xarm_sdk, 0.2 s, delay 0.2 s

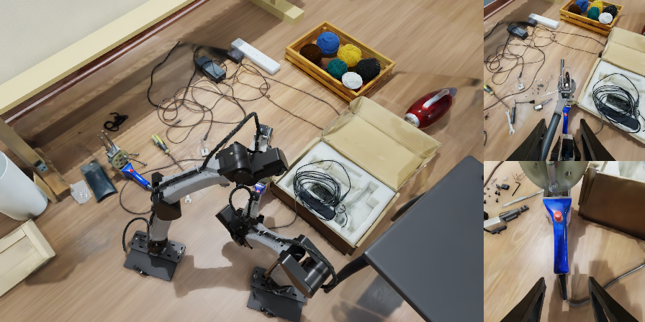R 202 -73 67, 70 -3 -71, -5 -100 -1, 53. L 284 -67 350, 75 4 -66, 4 -100 -2, 42. Camera -264 -190 1260, 48 16 -86, 29 -96 -1
right.set_servo_cartesian([202.3, -73.4, 67.2, -179.1, -44.7, -3.3])
right.set_gripper_position(485)
left.set_servo_cartesian([283.6, -67.0, 350.0, -178.2, -48.7, 0.7])
left.set_gripper_position(385)

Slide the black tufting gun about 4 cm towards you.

right.set_servo_cartesian([239.2, -66.2, 40.1, -177.8, -44.1, -2.8])
right.set_gripper_position(481)
left.set_servo_cartesian([283.7, -66.9, 350.0, -178.3, -48.6, 0.7])
left.set_gripper_position(379)
